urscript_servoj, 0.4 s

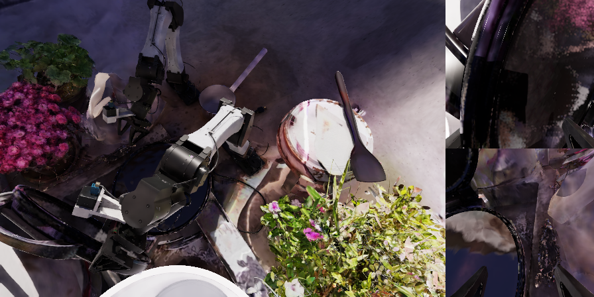R joints 42 79 59 -16 21 30, 344 -3 209, 80 24 -55, 13 -97 -22, 73. L joints 22 109 134 -52 28 51, 494 347 422, 91 -13 -40, -35 -75 -56, 95. Camera 332 528 943, -28 -35 -89, -79 61 0
servoj([0.7290, 1.3783, 1.0273, -0.2812, 0.3642, 0.5169]) # right
rq_move(59) # right
servoj([0.3900, 1.9057, 2.3374, -0.9060, 0.4819, 0.8818]) # left
rq_move(0) # left

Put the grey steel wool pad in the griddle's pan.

servoj([0.7409, 1.3374, 0.8980, -0.3275, 0.4438, 0.3677]) # right
rq_move(61) # right
servoj([0.3919, 1.9026, 2.3324, -0.9018, 0.4848, 0.8828]) # left
